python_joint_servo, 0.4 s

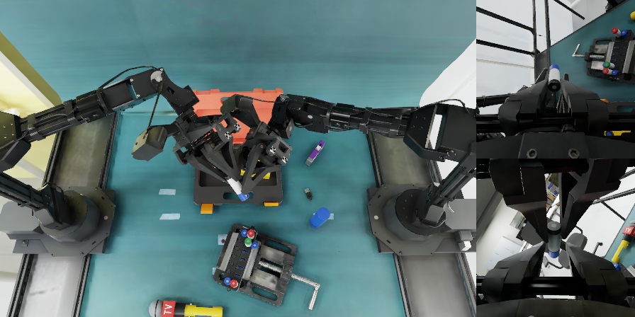R joints -25 12 7 -90 -87 127, -12 -5 332, -88 47 -1, 27 49 -83, 28. L joints 23 0 -2 -57 76 141, 4 16 351, -65 -56 -52, 5 64 -76, 16. Camera -202 -7 873, 42 1 -91, 0 -100 -2
right.servo_j([-0.442, 0.207, 0.120, -1.568, -1.523, 2.220])
right.gripper.move(0.028)
left.servo_j([0.408, 0.000, -0.044, -1.001, 1.325, 2.468])
left.gripper.move(0.016)

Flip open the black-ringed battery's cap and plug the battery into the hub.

right.servo_j([-0.414, 0.101, 0.363, -1.356, -1.386, 2.057])
right.gripper.move(0.029)
left.servo_j([0.411, 0.001, -0.046, -0.999, 1.327, 1.569])
left.gripper.move(0.000)
